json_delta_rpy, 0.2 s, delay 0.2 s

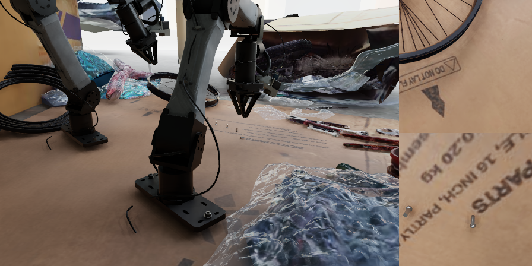R 360 -64 80, -3 -2 -100, -32 -95 3, 30. L 276 275 201, 48 0 -88, -1 -100 0, 25. Camera -290 -638 321, 61 72 -34, 76 -65 0

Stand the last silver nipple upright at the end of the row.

{"right": {"position": {"x": 0.7, "y": -4.7, "z": -3.0}, "rotation": {"roll": 2.6, "pitch": 5.4, "yaw": -1.9}}}
